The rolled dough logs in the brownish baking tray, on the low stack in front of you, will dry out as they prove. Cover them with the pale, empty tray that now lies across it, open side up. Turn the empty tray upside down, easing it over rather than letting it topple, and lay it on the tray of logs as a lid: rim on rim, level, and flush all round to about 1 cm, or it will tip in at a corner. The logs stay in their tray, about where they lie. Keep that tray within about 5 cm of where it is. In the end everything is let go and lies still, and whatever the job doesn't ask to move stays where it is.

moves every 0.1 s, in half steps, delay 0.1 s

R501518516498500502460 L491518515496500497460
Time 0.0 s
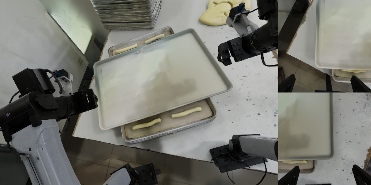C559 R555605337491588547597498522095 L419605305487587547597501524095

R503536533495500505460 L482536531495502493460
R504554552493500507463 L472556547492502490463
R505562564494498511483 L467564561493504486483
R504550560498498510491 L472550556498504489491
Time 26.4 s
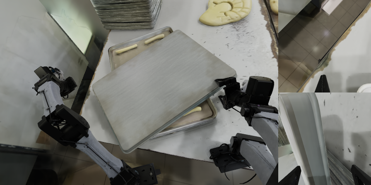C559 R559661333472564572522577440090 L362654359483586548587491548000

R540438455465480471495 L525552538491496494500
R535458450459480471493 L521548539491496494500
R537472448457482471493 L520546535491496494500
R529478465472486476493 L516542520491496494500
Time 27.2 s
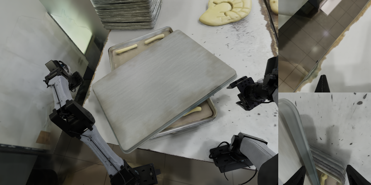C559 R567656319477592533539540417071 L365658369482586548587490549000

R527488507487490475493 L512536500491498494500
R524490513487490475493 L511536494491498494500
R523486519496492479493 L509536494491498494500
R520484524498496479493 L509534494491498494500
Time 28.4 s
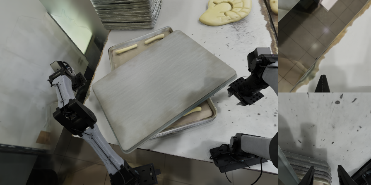C559 R568661315488599503548508413040 L367663369485589544586490550000

R513474535516498491493 L498492502
R512478531516498493493 L498494502
R508486522511500494493 L498494502
R504492513509500498493 L498494502
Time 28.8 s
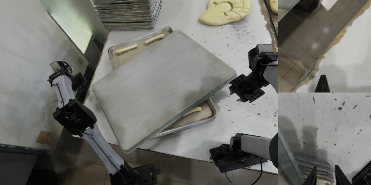C559 R569658318491599507548510413030 L367663369485589544586490550000

R502494509506500499493 L498494502
R501496506504500499493 L498494502
R500498502502500500493 L498494502
R500500500500500500493 L498494502
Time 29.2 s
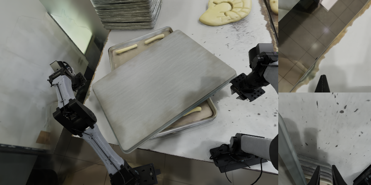C559 R569658319492599509548512413020 L367663369485589544586490550000

R500500500500500500493 L500496500
R500500500500500500493
R500500500500500500494
R500500500500500500495
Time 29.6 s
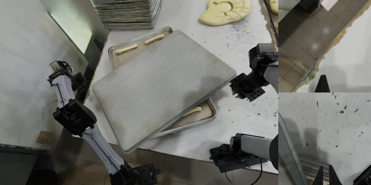C559 R569658319492599509548512413009 L367663369484588544586490550000

R500500500500500500495
R500500500500500500495
hold
L500494500
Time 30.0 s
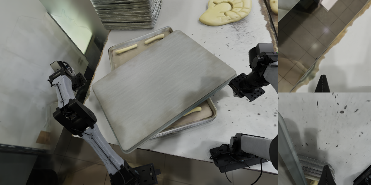C559 R569658319492599509548512413000 L367664369485589543586490550000

L498490502
L498490502
L500490502
R489506502498498500500 L527490516
R481514504496498497500 L554492527502498498500
R479518504 L565494531
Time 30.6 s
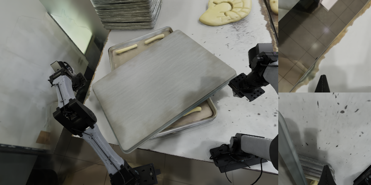C559 R568658320493599509550512414000 L369664370485589543586491550000

R479524502495500497500 L578492538505498497500
R480532498493502496500 L576494540505496497500
R479536494491502496500 L559494530505494497500
R477540491489502496500 L561494533505494497500
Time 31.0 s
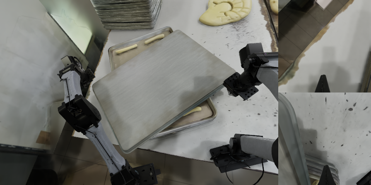C559 R564659322494599510552512415000 L383664376487589545587488549000

R479540494489504496500 L565496531505494497500
R481538494489504496500 L559496530504494499500
R481538494489504496500 L567496532502494498500
R481538494489504494500 L571496535502494498500
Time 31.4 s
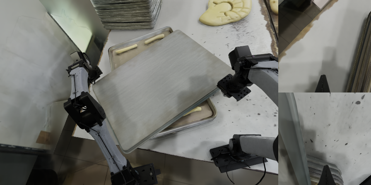C559 R560662323496600509553509416000 L394665381488588545586486549000

R483538493489502494500 L559496530502492498500
R487532495491504496500 L540496516502494498500
R492526498491504496500 L517502497502494498500
R493520503492504498500 L506506483500494500500
